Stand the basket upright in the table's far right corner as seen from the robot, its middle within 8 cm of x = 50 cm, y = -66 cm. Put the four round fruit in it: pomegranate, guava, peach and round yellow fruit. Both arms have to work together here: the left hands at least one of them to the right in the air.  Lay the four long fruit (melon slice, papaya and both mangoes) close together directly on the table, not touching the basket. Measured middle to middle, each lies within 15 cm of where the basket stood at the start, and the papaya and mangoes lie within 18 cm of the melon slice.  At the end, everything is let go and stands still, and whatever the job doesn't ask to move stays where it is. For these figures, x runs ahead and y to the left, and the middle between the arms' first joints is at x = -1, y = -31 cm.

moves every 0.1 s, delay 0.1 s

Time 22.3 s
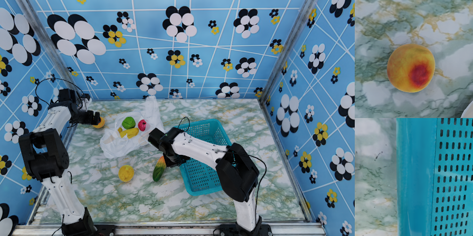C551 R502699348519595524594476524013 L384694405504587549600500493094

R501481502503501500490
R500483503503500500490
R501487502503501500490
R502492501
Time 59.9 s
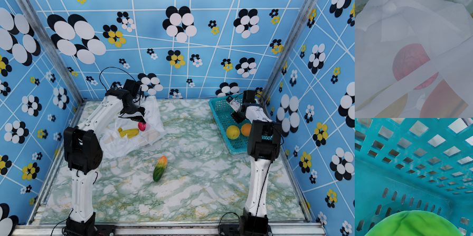C551 R590715432510581558574455550066 L447689402510594531596499472090

R501503498
R501502498
R501502498
R501502498
R501502498
R501502498
R500502498
R500502498
R500502498499501500525 L501512503
R500502498499501500525 L501525505
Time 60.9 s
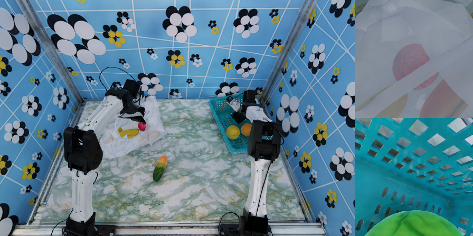C551 R590715432510581558574455550067 L447689403510594532596499472090

R500503498499501500522 L503543510
R494508493496499501500 L503558512
R495492492496500501500 L504558515
R496475490496500501500 L504552514
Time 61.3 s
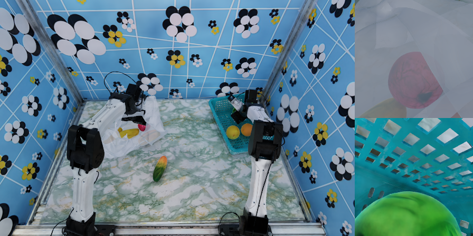C551 R592713433510579560574454548089 L448699405510594532596499472090

R496447489496500500500 L504538513
R495420489 L503529511
R484401486505493502500 L502519506
R472387485513487504500 L500513502
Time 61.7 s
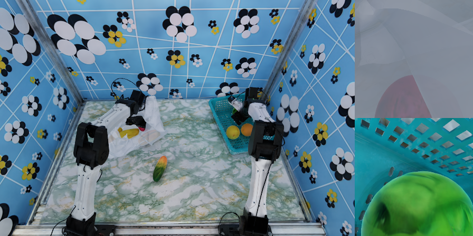C551 R591710427509587549575462554090 L449710409510594532596499472090

R452398473518476508500 L500509499
R436417466520468511500 L499508498
R425437463522462513500 L499509497
R420443469525459514500 L499509496
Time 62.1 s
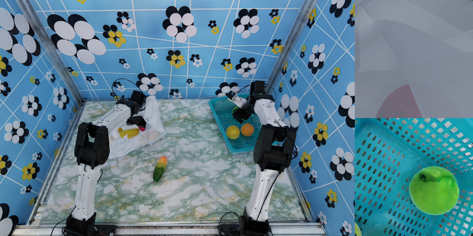C551 R579691413492585552567466566090 L449711411510594533596499472090

R420441472529458515500 L498509496499500501460
R421435472531458516500 L499508496499500501460
R421432470533458516500 L499504498499500501460
R420432467534458517500 L500501499500500500460
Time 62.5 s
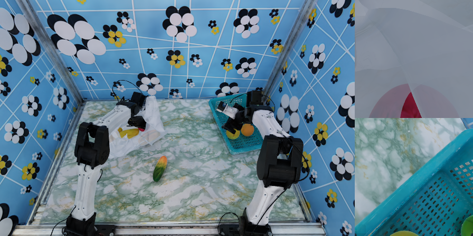C551 R557686399459575551545468583090 L449713410510594533596499472058

R420435463534458518500 L499501499500500500460
R421437459533458519500 L499501499500500500460
R423438458533460519500 L499484498
R426439456533461520500 L499467498
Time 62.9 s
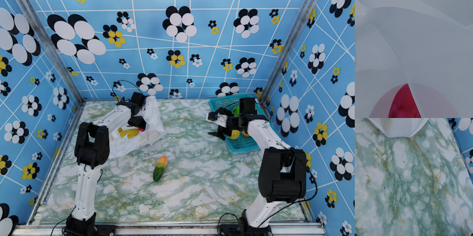C551 R534678386430557542519458589090 L449713410510594533596499472058

R439444463530467518500 L505444493501500494490
R452448470527473516500 L511423488504500488490
R472455484522483512500 L522422478509502475490
R484461491518489509500 L532422471513503464490
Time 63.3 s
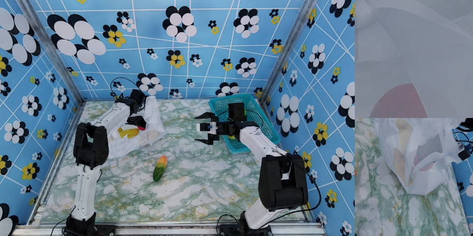C551 R516671375412540527501445584090 L450706407514594531596495472058

R492465496515493507500 L539431467515506457490
R494467497514495506500 L547436474517508453490
R494469497513496505500 L550438479517512452490
R495470497512496504500 L550435479518515451490
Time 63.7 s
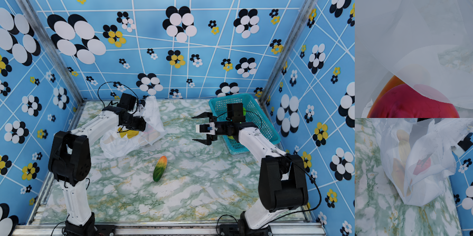C551 R514669374410536525499441581090 L460694392546582534588464467058

R495473497510497504500 L549429479518519452490
R496482499507497503500 L547424476519522454490
R497491501504499501500 L540426481518521461490
R499497502 L533432482517519468490
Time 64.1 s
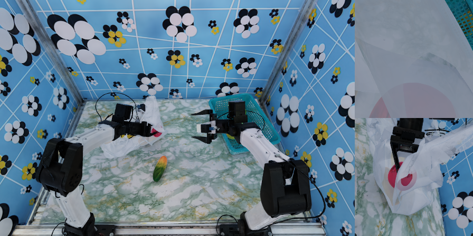C551 R513662373408530525499434575090 L472687383578554531562436455058

R500499502 L522443488515514478490
R501499502 L514452492513510485490
R501499502 L509459494511507490490
R501499502 L506464495510505493490
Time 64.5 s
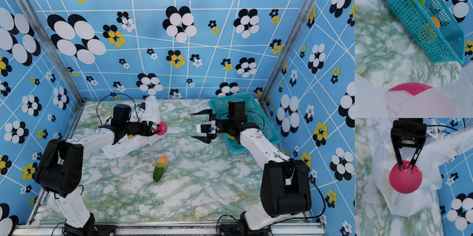C551 R513662373408530525499433574090 L477680382589537527546429447058

R501500502 L505467495509505494490
L505469495509504495490
L504473496508504495490
L503482498505502497490
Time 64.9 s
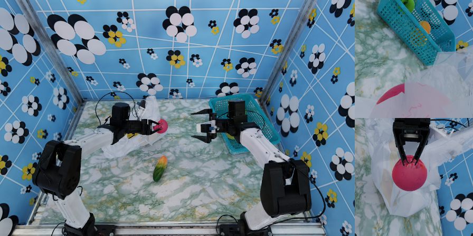C551 R513661373408530525499433574090 L478674381591532526541430442058

L501493500
hold
L500501502
L500501502
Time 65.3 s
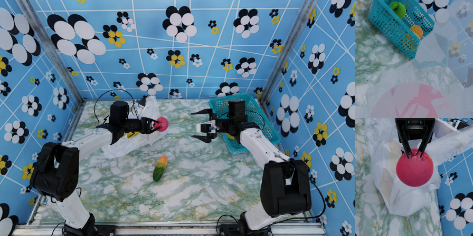C551 R513661373408530525499433574090 L478671380592529525539431439058

L500501502
L500501502
L500501502
hold
L500501502
L500501502
hold
L500502501
L500502501
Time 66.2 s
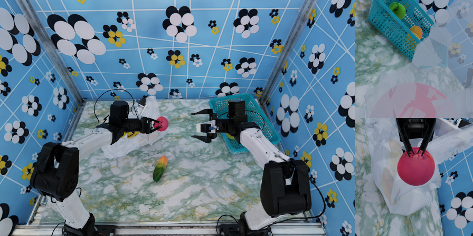C551 R513661373408530526499433574090 L478671380592529526539431438058

L499503501
L499503501
R484502506 L499503501
R467504513 L499503501
R446508521 L499503501
R435513529 L500503501
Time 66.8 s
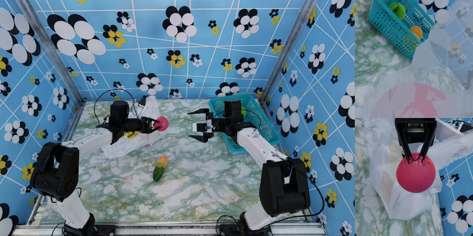C551 R507661374408530524497434575090 L478671380592529526539431438058

R436517530 L500502500
R440516529501504501500 L500502500
R450513526502505501500
R457509524503504502500
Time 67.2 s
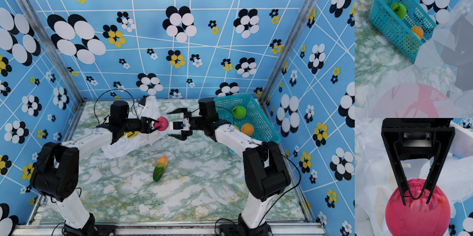C551 R485668380408532521495436577090 L478671380592529526539431439058

R466507521503504502500
R472506518503503502500
R482504513503503501460
R490502509503502501460
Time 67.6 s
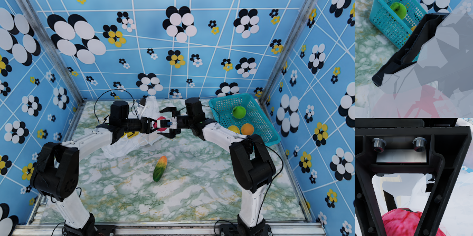C551 R475671384408532522496436577081 L478671381592529526539431439058

R495500506504502501460
R496497507505502502460 L501502496
R499498502505502502460 L501502497
R501500498505502502460 L501502496
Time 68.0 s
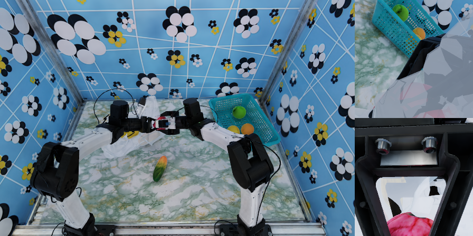C551 R474672384408533522496437577057 L478671381591530527540432439058

R501500498505502502490 L501501496499502500532
R501499498504501501490 L501500497499502499532
R501497498504501501490 L501498497499501499527
R500496497504500501490
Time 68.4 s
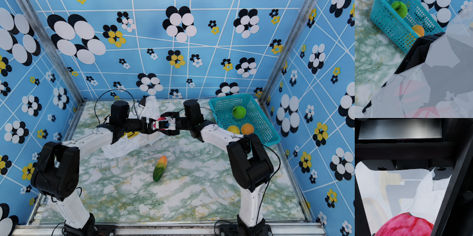C551 R474673385408532524498436577056 L479672380592530525539431439089

R517493492502501500490 L483494497
R534490488501502500490 L468489493
R557491490493512497490 L447493493504497508500
R574492496487521495490 L431495496509494515500
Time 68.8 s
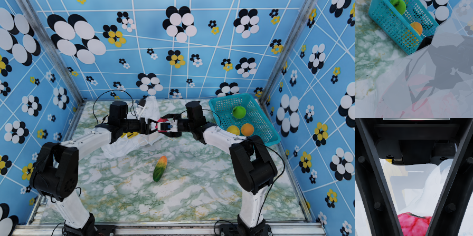C551 R479673383409533527500437578056 L475671380592531524539430441089

R581501500480529493490 L432508503512495527500
R581513500475533492490 L440521509513496536500
R580523500471536492490 L445531515511500544494
R582529499468538492490 L443541516508503548494
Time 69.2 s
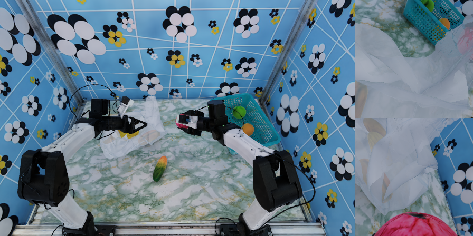C551 R504669384422542546521447582056 L456671382582546534556447437088

R584529498468539492490 L440549516503508551494
R586528496469540493490 L435552513499511552500
R586524495470540493490 L437548509495516550500
R585518496472541493490 L438543505493519548500
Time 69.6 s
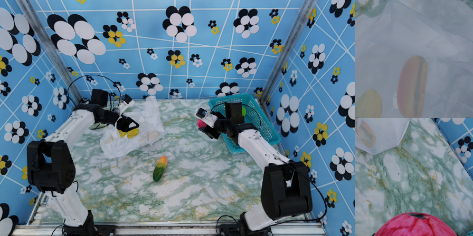C551 R530676385447562558551469580056 L443681391558574534568479430082

R585512498474541494490 L446535500491518540500
R586514497475541494490 L453529494490516533500
R587521495473541494490 L465519490491511522500
R587527493471541494490 L475511489493507514500
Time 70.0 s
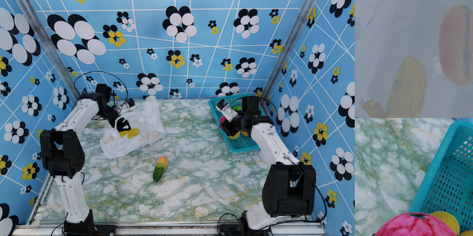C551 R558677386477577559579480557056 L432689395534591523559498419082

R582535492473539494490 L481507489495503509500
R577541491475537494490 L484505492496501507500
R553558491481526496490 L486504494497500506500
R532570494486516497490 L486504495497500505500
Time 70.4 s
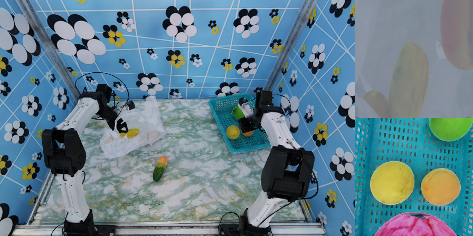C551 R583686386502590544595484526056 L429691393529594518556499417082

R514574497492507498490 L489503497498500504500
R508575501496503499490 L493502498
R505561504 L497502499
R504547505
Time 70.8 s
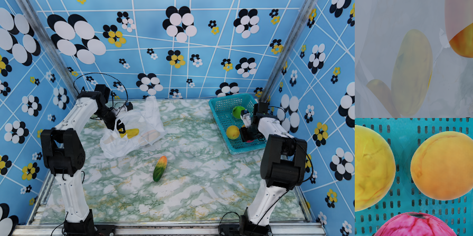C551 R588707384507594534597486519056 L426691392526595517556500417082

R503527505
R503515503
R502510500
R501511497
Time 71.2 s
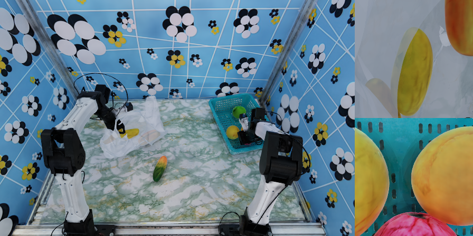C551 R589714387508592538597484518056 L426692392525595516555500417082

R501512494497500500490
R501512493496500501490
R500512493496500501490
R499509494497500501490
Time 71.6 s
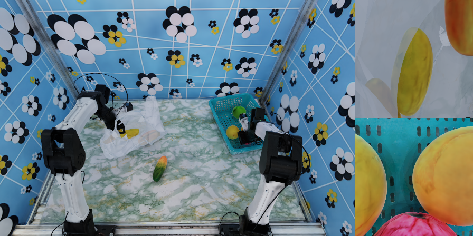C551 R589715387508592538597484518056 L426692392525595516555500417082

R498505495
R499501498
hold
hold
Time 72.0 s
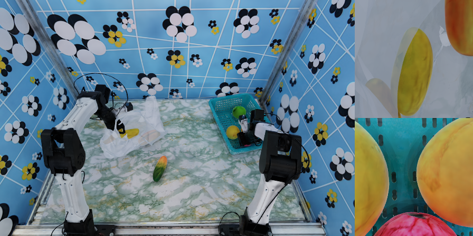C551 R589717386508593536597485518056 L426692392525595516555500417082

R500500499499500500528 L501507502500507500492
R500500499499500500528 L502515503500514500492
R500500499499500500524 L507533506500517500493
L511548507500517499500
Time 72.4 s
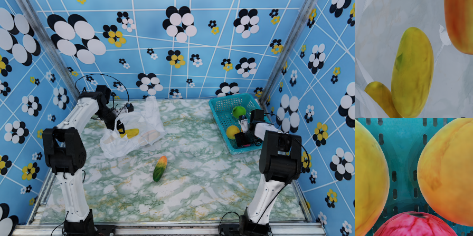C551 R589717386508593536597485518083 L426695392525596514550500413073

R500482499 L515551508501513498500
R500465498 L517551506501508498500
R499437498 L517541506502505498500
R499411500504500499500 L518531507503504498500
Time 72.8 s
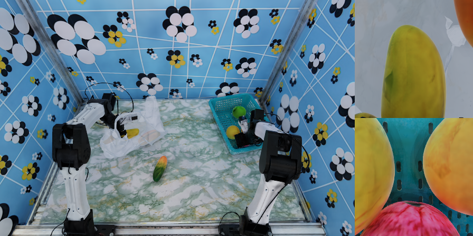C551 R588715384507595531597487518083 L427710394526596509542498409071

R500395498510506501500 L514518506503503498500
R501394492512512503500 L509510504502502498500
R502410485515521508500 L507505500501501498460
R504422484518528512500 L506504497500501498460
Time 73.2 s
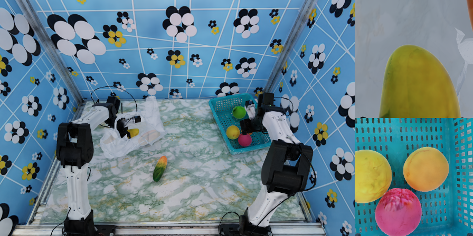C551 R588686385509591541598485511083 L430715396527596512540500408061

R505440486517527513500 L506505496499501498460
R503448492516523512500 L506504496499501498463
R501464498512515509500 L505491496499501498463
R500475501509509506500 L505478495499501499463
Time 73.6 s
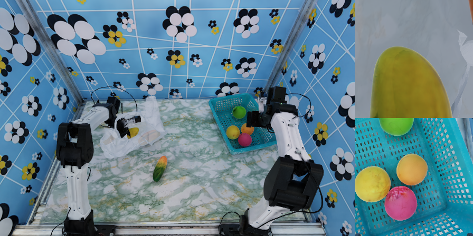C551 R590671380512586550599495486083 L430716397527595513540501408046

R500479503507505503500 L507458493
R501480503507503502500 L510438491499500500490
R501479503507501501500 L523436484
R501479504507501500500 L533441474501498501490
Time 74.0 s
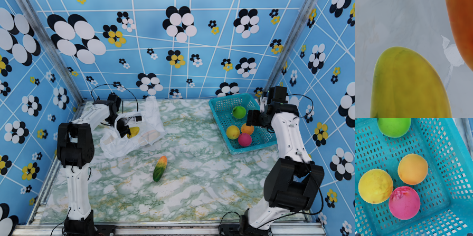C551 R589671380511586550598499481083 L433710395528596509538498408046

R501480503507500500500 L533455471500497501490
R500484503506500500500 L526470473499496502490
R500491502503500500500 L508484483499494502490
R501497503 L497489491500494503490
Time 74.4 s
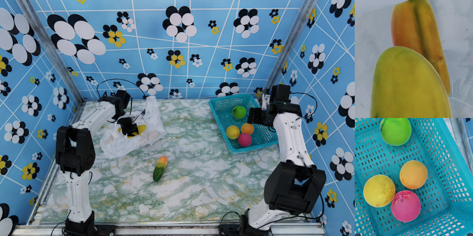C551 R589666380511583554598500480083 L446699388529595509536497407046

R501501503 L491487498501495503490
R501503502 L491483501503496503490
R501504502 L492483502504497502490
R501504501 L492483502504497502490
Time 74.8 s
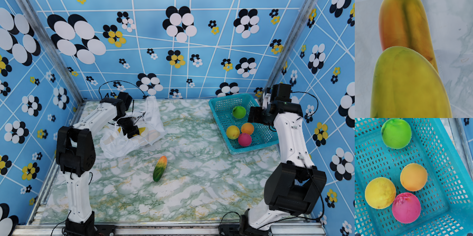C551 R589665380511583555598500480083 L446700386528596507538495408046

R500504502 L493484502503497502490
R500504501 L494488501502498501490
R500504501 L496494501
R500504501 L498498502
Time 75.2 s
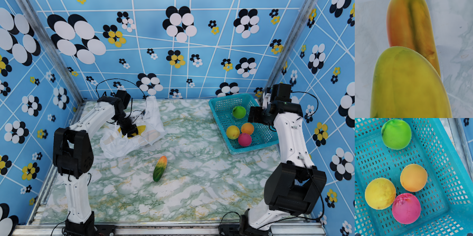C551 R589665381511582556598500480083 L445697386527596510540498408046

R500504500 L500498502
R500503500 L501498502
L501499502
hold
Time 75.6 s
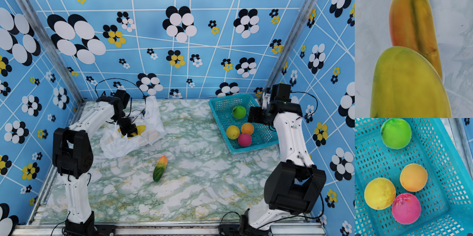C551 R589665381511583555598500480083 L444696386526596510541498409046

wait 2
L517500496501499500490
L533500490
L556500483501497501490
L576501475501496501490
